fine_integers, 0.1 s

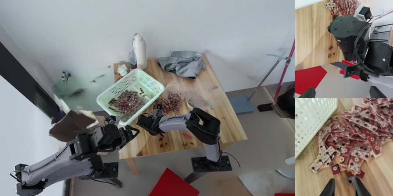R 287 -33 32, 72 -17 -67, -27 -96 -6, 29. L 110 106 216, 39 -67 -62, 15 -62 77, 79. Camera -182 35 976, 55 -1 -84, -5 -100 -2
28712,-3325,3223,27856,-4266,12495,2921,10951,10560,21571,22396,3923,3814,7875

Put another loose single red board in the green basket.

28451,-4258,2902,27452,-3892,12299,2968,10931,10575,21567,22401,3898,3828,7976
